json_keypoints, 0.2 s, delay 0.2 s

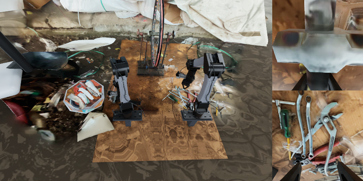R 299 -247 130, -1 0 -100, 77 -64 0, 63. L 203 314 47, 0 0 -100, 99 -17 0, 34. Camera -496 191 1057, 62 0 -78, 0 -100 0
{"right": {"points": [299.6, -247.2, 250.0, 266.8, -220.6, 130.2, 330.9, -273.9, 129.8]}, "left": {"points": [202.9, 313.7, 167.3, 229.9, 309.5, 47.4, 176.6, 318.5, 47.3]}}

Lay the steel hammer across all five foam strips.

{"right": {"points": [299.7, -247.1, 249.8, 266.9, -220.6, 130.1, 330.7, -273.6, 129.6]}, "left": {"points": [204.4, 314.3, 204.0, 215.1, 313.0, 84.1, 195.4, 316.3, 84.0]}}
